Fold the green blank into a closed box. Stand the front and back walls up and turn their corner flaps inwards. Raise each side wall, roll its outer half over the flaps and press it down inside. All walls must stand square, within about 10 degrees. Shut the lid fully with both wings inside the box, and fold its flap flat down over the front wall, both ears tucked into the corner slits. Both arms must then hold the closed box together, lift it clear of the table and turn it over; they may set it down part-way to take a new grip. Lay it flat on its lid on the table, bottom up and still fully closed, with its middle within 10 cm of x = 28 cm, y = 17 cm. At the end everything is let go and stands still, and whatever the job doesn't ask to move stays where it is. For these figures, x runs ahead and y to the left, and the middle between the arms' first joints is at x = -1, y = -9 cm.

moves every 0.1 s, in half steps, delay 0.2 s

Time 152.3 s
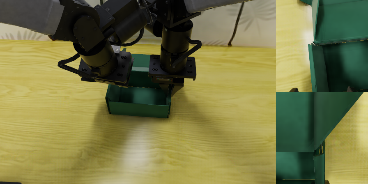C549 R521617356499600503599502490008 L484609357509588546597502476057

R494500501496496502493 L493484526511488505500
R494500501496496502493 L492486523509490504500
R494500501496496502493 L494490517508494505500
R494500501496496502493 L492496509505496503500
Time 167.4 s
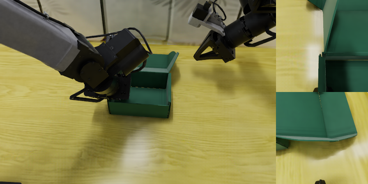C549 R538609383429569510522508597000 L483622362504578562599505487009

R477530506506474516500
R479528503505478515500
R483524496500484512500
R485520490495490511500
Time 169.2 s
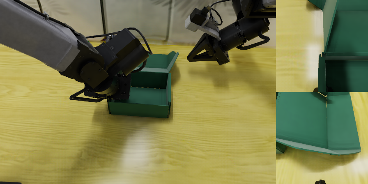C549 R533613384422562503508505600000 L483622362504578562599505487009

R464486508
R474484514506504499500
R474486512507504497500
R471486512507504497500
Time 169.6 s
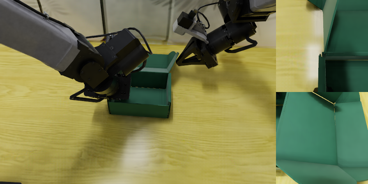C549 R526614383421561501507508599000 L483622362504578562599505487009

R470488514507504497500
R469488515508504495500
R470490517508504495500
R471490519508504495500
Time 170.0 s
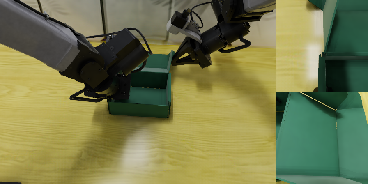C549 R521613382421561499506509599000 L483622362504578562599505487009

R480490520508506495500
R489490521509506497500
R513492520511506498500
R528494516510506499500
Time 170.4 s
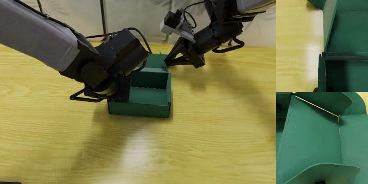C549 R519613382421561499506509599000 L483622362504578562599505487009

R536496511509506501500
R531496508509504501500
R528492504509504501500
R521488501509500504500
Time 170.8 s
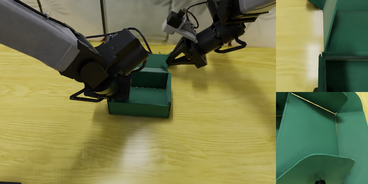C549 R522614383421561501508509599000 L483622362504578562599505487009

R520486499509500504500
R521484501509500504500
R521484501509502504500
R521482501509502504500
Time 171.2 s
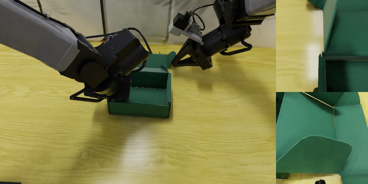C549 R525615382420560502509509599000 L483622362504578562599505487009

R517482499509500504500
R511480502511500502500
R506478502511500502500
R504480500509500501500
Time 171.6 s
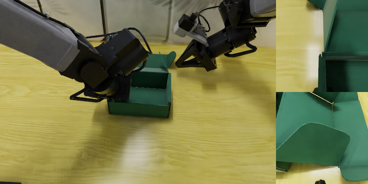C549 R527615382419559503509508599000 L483622362504578562599505487009

R504480500509500501500
R503478502509500501500
R504478505509500501500
R503482507508502503500
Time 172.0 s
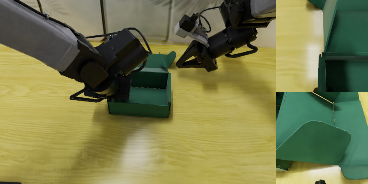C549 R528615382419559503509507599000 L483622362504578562599505487009

R502492504
hold
hold
hold
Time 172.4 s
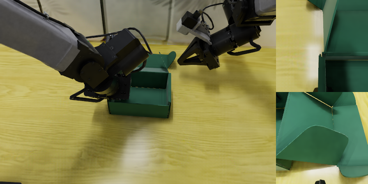C549 R528613382419558504509505599000 L483622362504578562599505487009

hold
hold
hold
hold
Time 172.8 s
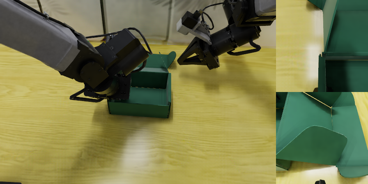C549 R528613382419558505509504600000 L483622362504578562599505487009

R502506494498500503500 L500500500500500500511
R505512489498500506500 L500500500500500500511
R507516485499502509500 L500500500500500500517
R509516487501502510500 L500500500500500500511
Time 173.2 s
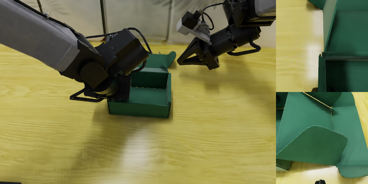C549 R528613381418557505509505599000 L483622362504578562599505487019

R508512488504500512500 L500500500500500500505
R505508492506500513500
R505508492506500513500 L499478497
R504510491506500513500 L499458494
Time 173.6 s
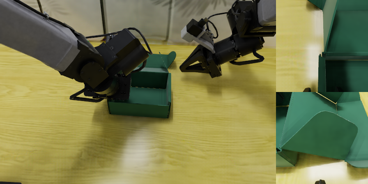C549 R530617378415552505511507599000 L483622362504578562599505487029

R505510489506500513500 L498434492
R505512489506498513500 L503408492
R500512493507498512500 L509408497512514496500
R496514495506498509500 L506428494518528497500
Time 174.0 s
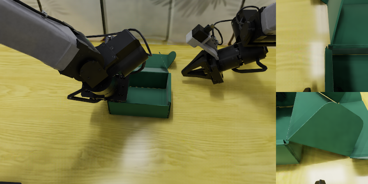C549 R532618376412547507511507599000 L481619360502580560599508486029

R492518495505498508500 L499454490523538505495
R490522494502498508500 L498470489526546507495
R488524492500498507500 L509466497531550503494
R487530491497498508500 L518456502533552500500
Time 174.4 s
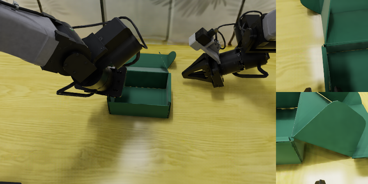C549 R531618375410543508511503599000 L480614358509577563595512472025

R488534490496498507500 L524452503533552497495
R487538487495498508500 L527450503534554496500
R483534489494500506500 L527452503532554494495
R479530491492500505500 L528452501532556494500
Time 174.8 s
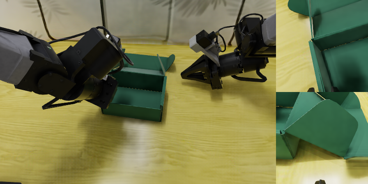C549 R531619375409540509511501599000 L479613356521571568584522451019

R476524497493500503500 L527454503532556494500
R470524495493498500500 L527456503532556494500
R470526491493498500500 L528458501532556494494
R472528492491498499500 L529460500534556496495
